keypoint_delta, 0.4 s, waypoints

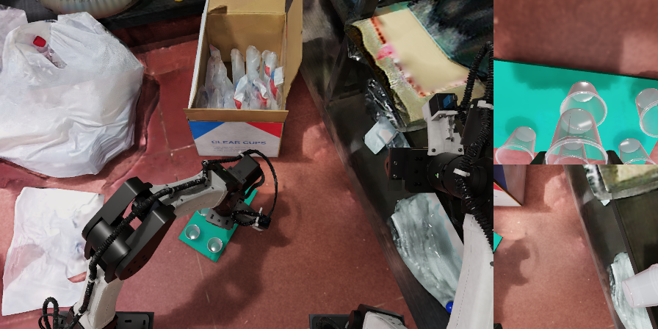R 291 588 251, 1 87 50, 100 -1 0, 94. L -52 955 264, 0 100 1, -37 1 -93, 36. Camera 1055, 0 92 39, 100 0 0

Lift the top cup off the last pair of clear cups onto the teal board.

R500500500 L517486530500499503498500494
